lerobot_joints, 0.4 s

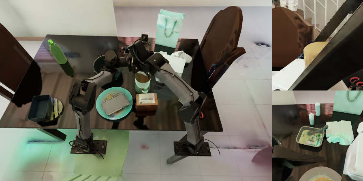R joints 48 116 135 -59 41 30, 424 -13 347, 86 -3 -51, -4 -100 -1, 54. L joints -20 116 83 51 65 -16, 424 -14 303, 5 -99 10, -100 -5 0, 83. Camera -162 10 923, 52 2 -85, 2 -100 -1
{"right_j1.pos": 47.6, "right_j2.pos": 116.4, "right_j3.pos": 135.4, "right_j4.pos": -59.5, "right_j5.pos": 41.2, "right_j6.pos": 30.1, "right_grip.pos": 58, "left_j1.pos": -20.4, "left_j2.pos": 115.7, "left_j3.pos": 82.5, "left_j4.pos": 50.6, "left_j5.pos": 65.5, "left_j6.pos": -15.6, "left_grip.pos": 91}

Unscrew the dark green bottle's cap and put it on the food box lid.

{"right_j1.pos": 47.6, "right_j2.pos": 116.5, "right_j3.pos": 135.4, "right_j4.pos": -59.5, "right_j5.pos": 41.2, "right_j6.pos": 30.1, "right_grip.pos": 53, "left_j1.pos": -20.4, "left_j2.pos": 115.8, "left_j3.pos": 82.4, "left_j4.pos": 50.8, "left_j5.pos": 65.5, "left_j6.pos": -15.6, "left_grip.pos": 85}
